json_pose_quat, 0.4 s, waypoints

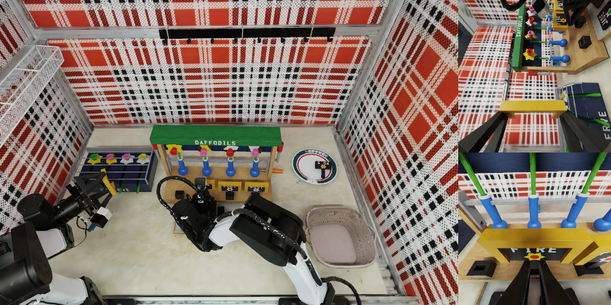R 356 21 79, 95 -4 -32, -5 -100 -1, 13. L 312 303 203, 71 -70 0, -2 -2 -100, 77. Camera -130 -72 877, 64 1 -77, 0 -100 -1
{"right": {"position": [0.356, 0.021, 0.079], "rotation": [0.010, 0.811, -0.023, 0.584], "gripper": 0.013}, "left": {"position": [0.312, 0.303, 0.203], "rotation": [0.265, -0.283, 0.649, -0.655], "gripper": 0.077}}

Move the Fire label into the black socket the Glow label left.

{"right": {"position": [0.357, 0.022, 0.066], "rotation": [0.013, 0.812, -0.020, 0.584], "gripper": 0.000}, "left": {"gripper": 0.036}}
